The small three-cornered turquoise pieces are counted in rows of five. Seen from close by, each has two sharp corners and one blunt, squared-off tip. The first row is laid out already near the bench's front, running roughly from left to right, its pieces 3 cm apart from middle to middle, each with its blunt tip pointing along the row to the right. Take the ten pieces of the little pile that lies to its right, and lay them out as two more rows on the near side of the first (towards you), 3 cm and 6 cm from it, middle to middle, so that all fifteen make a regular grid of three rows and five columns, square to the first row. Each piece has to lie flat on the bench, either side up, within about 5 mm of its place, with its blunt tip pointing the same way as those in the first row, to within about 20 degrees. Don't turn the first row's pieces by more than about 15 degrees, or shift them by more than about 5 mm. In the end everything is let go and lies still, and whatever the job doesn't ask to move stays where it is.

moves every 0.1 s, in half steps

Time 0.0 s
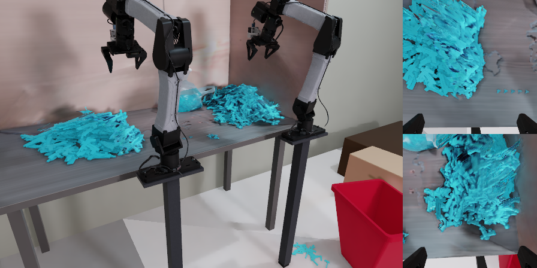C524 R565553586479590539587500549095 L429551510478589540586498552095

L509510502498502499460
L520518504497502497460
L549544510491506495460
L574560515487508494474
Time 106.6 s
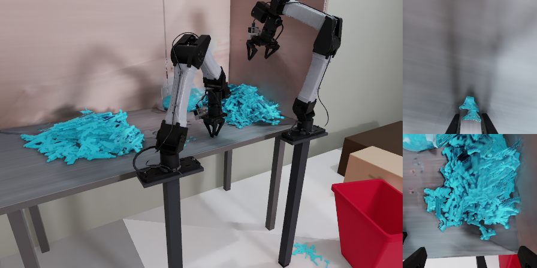C524 R565553586479590539587500549095 L513628534500600499571501570023

L500504500
L500504500
L500504500
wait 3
L500504500498500499490
L500504500498500499490
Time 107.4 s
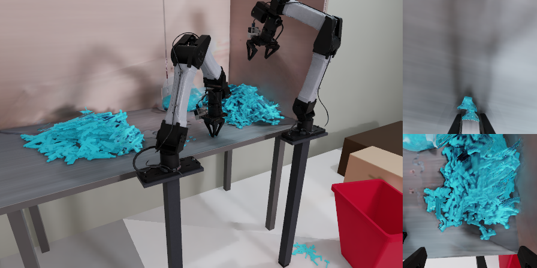C524 R565553586479590539587500549095 L513628535500600499571501570017

L500504497500500500494
L500504497
L500504497
L500504497
L500504497
L500504497
L502486504505498497500
L505468510510498495500
L503456508511502493500
L502446507511506493500
L490434499512526495500
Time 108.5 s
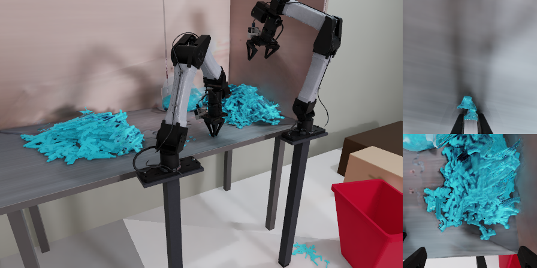C524 R565553586479590539587500549095 L513627535500600499573500568015

L479424490514546496500
L463430476515578497500
L449442470517600499500
L439456467517618501500
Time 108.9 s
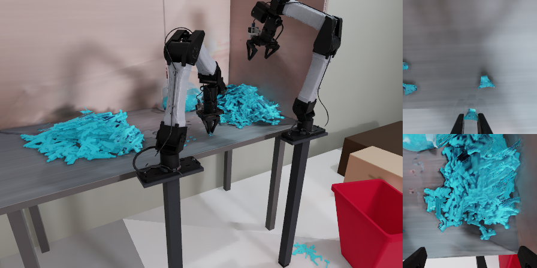C524 R565553586479590539587500549095 L507622529501600500592499538015

L440464472519628503500
L444466479521636503500
L446466483524638502500
L446468486526638504500
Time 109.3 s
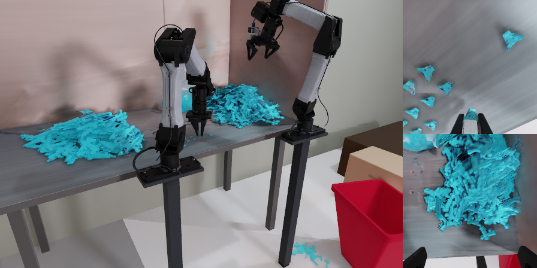C524 R565553586479590539587500549095 L497621522501600501597499477015

L449472488526634504500
L460480495523616504500
L469488500520596504500
L485500505514566502500
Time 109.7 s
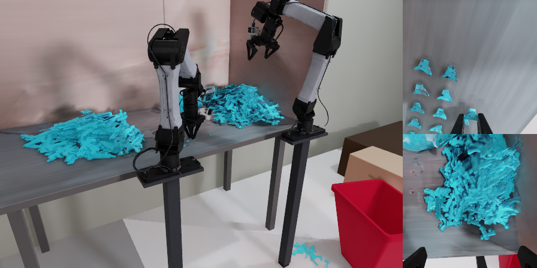C524 R565553586479590539587500549095 L490623517501600502572501431015

L494508508507542501500
L498508512506522500500
L499512510501512498500
L499502510504504498500
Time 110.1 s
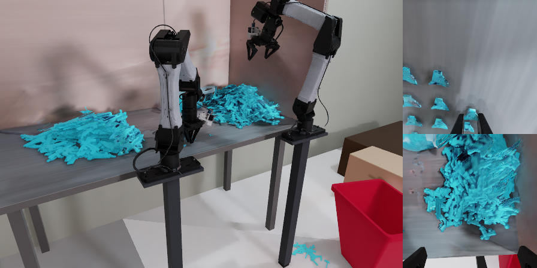C524 R565553586479590539587500549095 L489627516500600499562499421015

L501492511507502498500
L501486514508500497500
L502484513510500495500
L502484513510500495500
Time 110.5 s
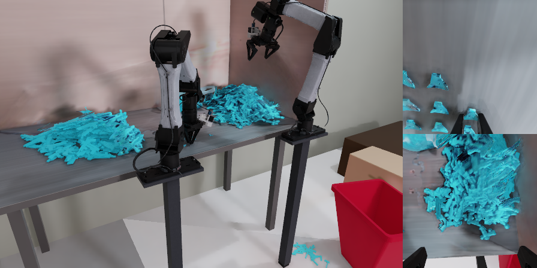C524 R565553586479590539587500549095 L489627516499600499561500421015

L504484514510498495500
L502484513508498497500
L504486511508498497500
L503488508505498497500
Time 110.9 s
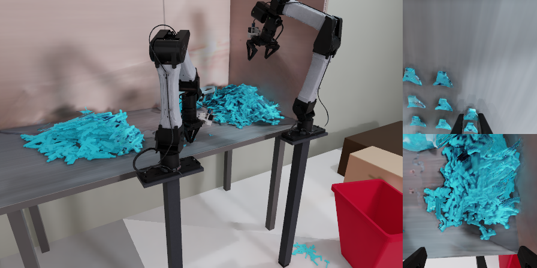C524 R565553586479590539587500549095 L489626517500600501561501421015

L505494504
hold
hold
hold
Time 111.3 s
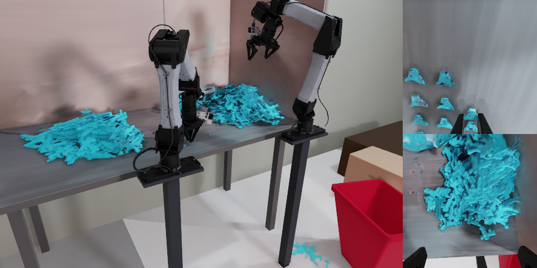C524 R565553586479590539587500549095 L489625517501600502561501421015

L500506500
L498510499497496500500
L498514496494496500500
L497518492493496502500
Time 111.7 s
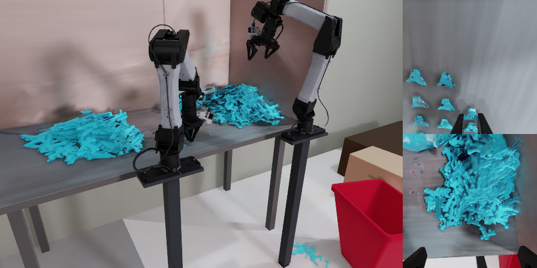C524 R565553586479590539587500549095 L489625518501600502562501421015

L497518492492498501500
L497516492493498502500
L498514493493498502500
L498512493495498503500
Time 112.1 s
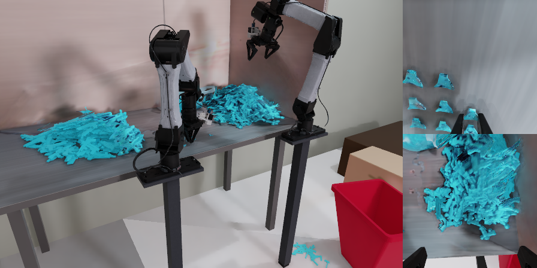C524 R565553586479590539587500549095 L489626517501600501562500422015

L498512493495498503500
L497510495
L497508495
L497506497
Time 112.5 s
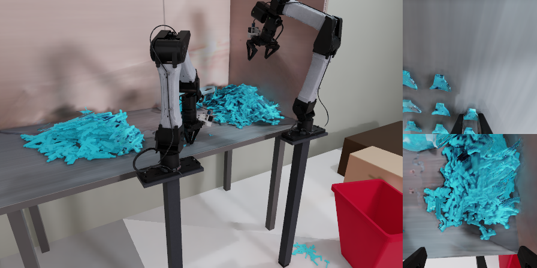C524 R565553586479590539587500549095 L489628517501600499563499422015

hold
hold
hold
hold
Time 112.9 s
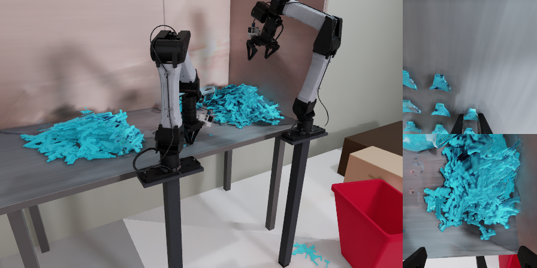C524 R565553586479590539587500549095 L489628517500600499563499422015

hold
L500500500500500500507
L500500500500500500507
L500500500500500500505
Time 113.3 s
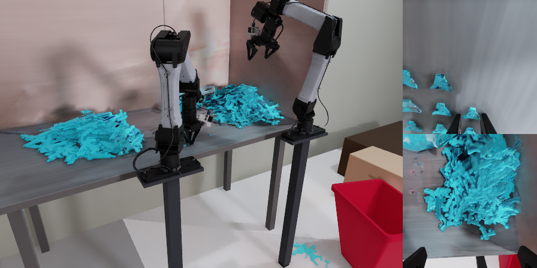C524 R565553586479590539587500549095 L489628517500600499563499422021

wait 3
L503482508508500497500
L504464517517500496500
L507450519518496494500
L510442519515494495500
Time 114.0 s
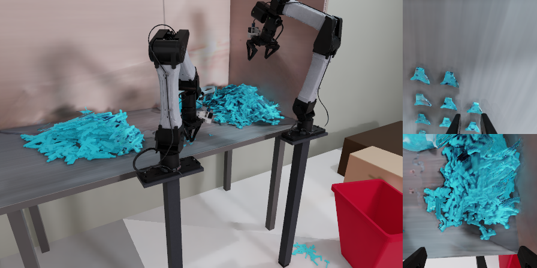C524 R565553586479590539587500549095 L489624518501600505564503423022

L525446526508468494500
L540446537501446493500
L566460559497410492500
L581482569491382489500
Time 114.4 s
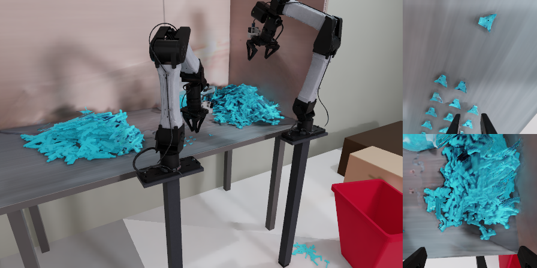C524 R565553586479590539587500549095 L495618526502600507582502443022

L584502571488364490500
L582508570489354491500
L568504558494370492500
L556502548495390493500
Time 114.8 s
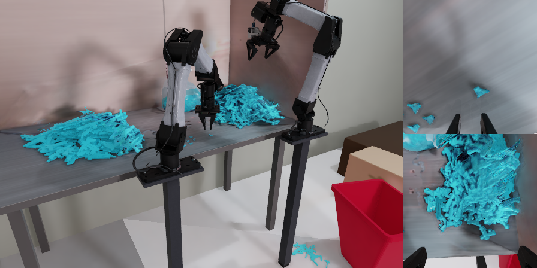C524 R565553586479590539587500549095 L508621537502600504600498502022

L535510524495424496500
L519520511494452498500
L510526501496474499500
L507524501498486499500
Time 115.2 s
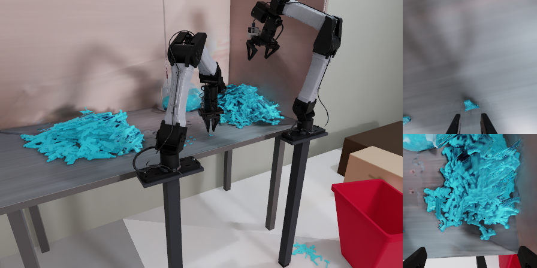C524 R565553586479590539587500549095 L510624539501600501596498527022

L507514501500494497500
L507510498
L505506497
L505506497
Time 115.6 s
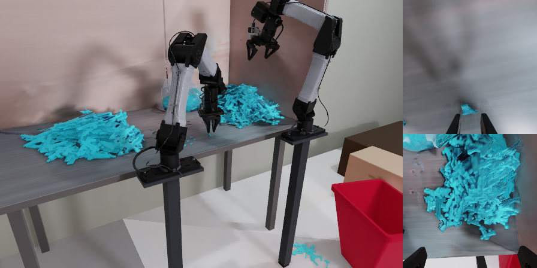C524 R565553586479590539587500549095 L510625539502600502596497529022

L504506495
L504506495
L504504495
L503502497
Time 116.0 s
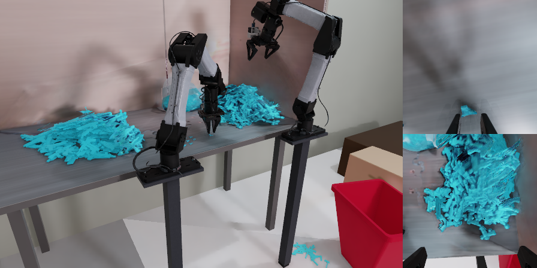C524 R565553586479590539587500549095 L510626539502600502596497529022

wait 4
L500508494497500503500
L498514493495500503500
L498518493495500503500
L497516495
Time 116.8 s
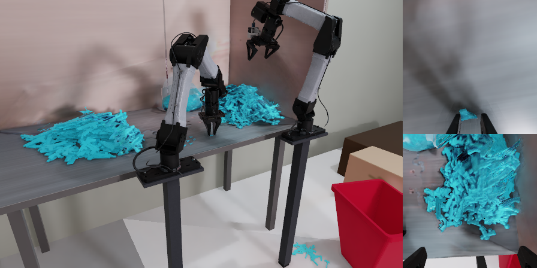C524 R565553586479590539587500549095 L511628538502600499596499529022

L497508497
L498506499499500502500
L497506497
L497506497
L497506497
L498506499
L498506499
L498506499
L498506499
L498506499
L498506499
L498506499
L498504499
L498504499
L498506499
L498504499499500502490
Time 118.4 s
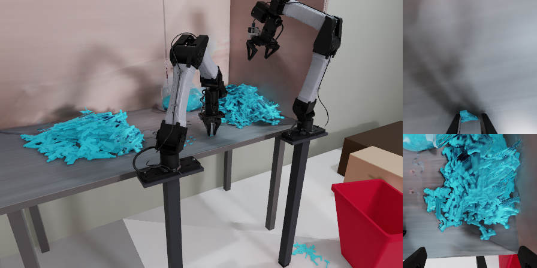C524 R565553586479590539587500549095 L511628538501600499596499529020

L498504499499500502490
L498504499499500502494
L501504498
L501504498
L501504498
L503504500
L503504500
L505486504504500495500
L508468509509500492500
L508458509511504493500
L505448507511506493500
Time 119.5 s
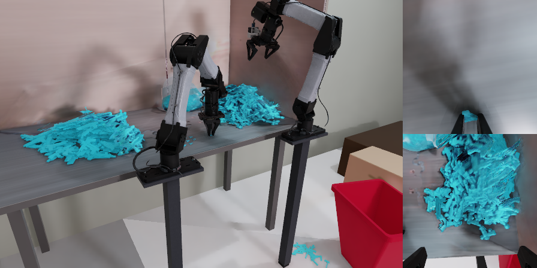C524 R565553586479590539587500549095 L510628538500600499596500529015

L497438500512528495500
L492428494514548493500
L480434480514578496500
L469446471514600499500
